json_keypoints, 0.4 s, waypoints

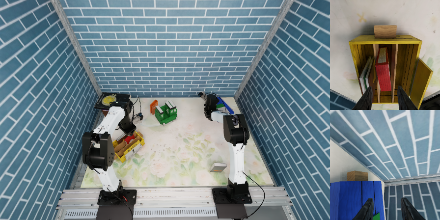R 639 -327 128, 87 -43 -24, 6 -40 91, 37. L 328 271 130, 0 -1 -100, -70 -71 0, 36. Camera -130 60 895, 65 -1 -76, -1 -100 1
{"right": {"points": [534.1, -276.0, 156.8, 636.9, -315.7, 101.4, 640.3, -338.6, 153.6]}, "left": {"points": [328.5, 271.9, 250.1, 308.9, 251.4, 130.2, 348.1, 291.2, 130.0]}}

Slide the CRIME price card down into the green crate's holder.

{"right": {"points": [461.9, -189.7, 108.0, 545.6, -275.6, 83.4, 540.4, -280.6, 132.2]}, "left": {"points": [328.5, 272.0, 250.1, 309.1, 251.6, 130.2, 347.9, 291.0, 130.0]}}
